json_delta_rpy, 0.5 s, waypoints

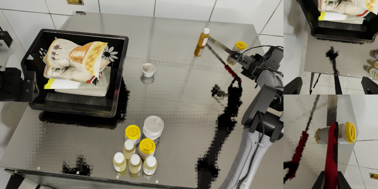R 631 -546 60, 84 -16 -52, 42 -44 80, 19. L 269 277 308, 44 1 -90, 0 -100 -1, 92. Camera -18 -3 702, 58 -5 -81, -2 -100 5

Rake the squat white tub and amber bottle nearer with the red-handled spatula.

{"right": {"position": {"x": -0.5, "y": 5.4, "z": -0.2}, "rotation": {"roll": -0.2, "pitch": 0.0, "yaw": 6.1}, "grip": 0.00}, "left": {"position": {"x": 0.0, "y": 0.0, "z": 0.1}}}
